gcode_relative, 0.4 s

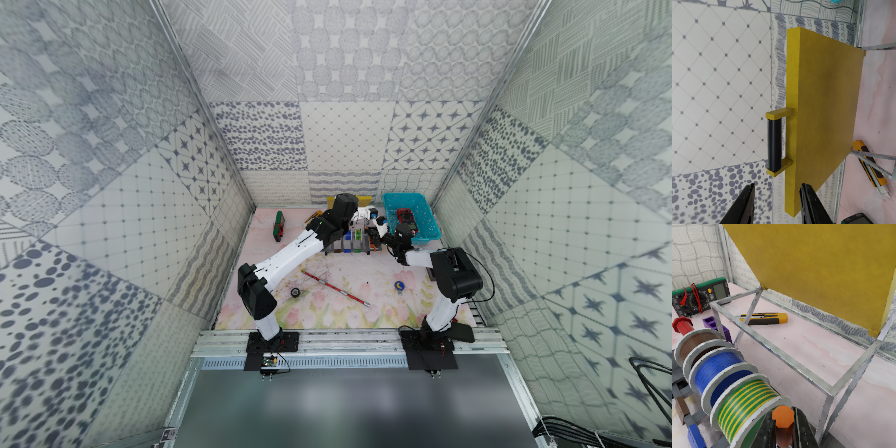R 450 -108 149, 67 71 -22, 72 -69 0, 11. L 425 4 360, 92 -20 -34, -34 0 -94, 31. Camera -113 57 887, 63 -1 -77, -1 -100 0

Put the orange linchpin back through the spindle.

T1 G91 G1 X-0.3 Y1.1 Z0.3 A-0.3 B-0.3 C0.5 S0.3
T2 G91 G1 X0.0 Y0.0 Z0.0 A0.0 B0.0 C0.0 S30.1
